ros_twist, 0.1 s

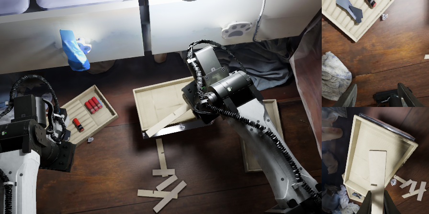R 399 -98 213, 27 16 -95, -84 -44 -32, 18. L 306 265 180, -1 0 -100, -26 -97 0, 60. Camera 143 26 967, 32 -5 -95, -14 -99 0

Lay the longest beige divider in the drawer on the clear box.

right_twist: {linear: {x: 0.058, y: -0.010, z: -0.034}, angular: {x: 0.07, y: -0.13, z: 0.00}}
right_gripper: {position: 0.011}
left_twist: {linear: {x: 0.000, y: 0.000, z: 0.000}, angular: {x: 0.00, y: 0.00, z: 0.00}}
left_gripper: {position: 0.060}
